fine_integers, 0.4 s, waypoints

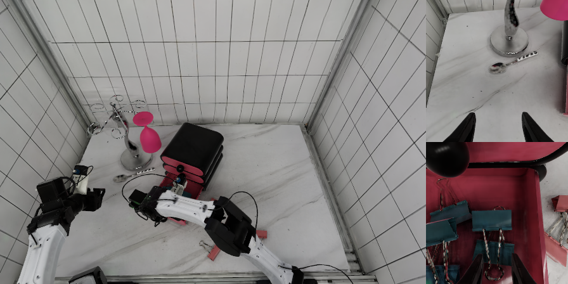R 290 69 51, 52 -26 -82, -43 -90 2, 32. L 294 359 156, 75 -7 -65, -8 -100 0, 55. Camera -115 -57 901, 65 -1 -76, -1 -100 0
28954,6859,5129,27945,-6188,8818,3192,29397,35869,15552,28212,-1188,12897,5457

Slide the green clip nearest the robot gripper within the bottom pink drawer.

27313,7318,10255,27986,-5745,9048,3230,29394,35877,15546,28212,-1173,12891,5548
